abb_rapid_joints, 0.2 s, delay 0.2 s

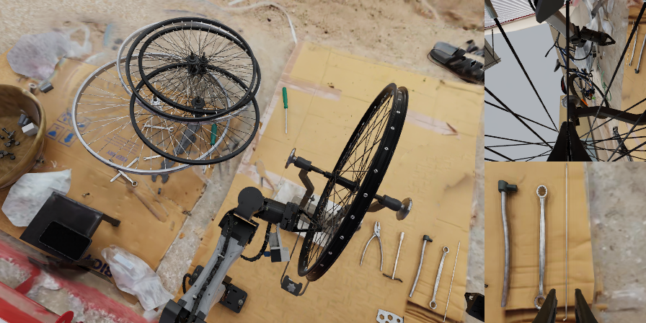R joints -47 115 90 -47 -20 -44, 349 -504 104, 46 1 -89, 0 -100 -1, 20. L joints -1 64 46 28 82 92, 249 40 369, 12 -99 3, 21 0 -98, 3. Camera 52 143 1040, 36 19 -91, 47 -88 0
T_ROB_R: MoveAbsJ [-47.5,115.0,90.5,-46.9,-20.1,-44.2], vmax, fine, tool0;
T_ROB_R: g_MoveTo 19.7;
T_ROB_L: MoveAbsJ [-0.9,63.7,46.0,28.1,82.1,92.0], vmax, fine, tool0;
T_ROB_L: g_MoveTo 2.6;

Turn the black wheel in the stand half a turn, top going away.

T_ROB_R: g_MoveTo 20.4;
T_ROB_L: MoveAbsJ [-0.8,65.1,58.9,13.9,80.9,72.2], vmax, fine, tool0;
T_ROB_L: g_MoveTo 0.0;
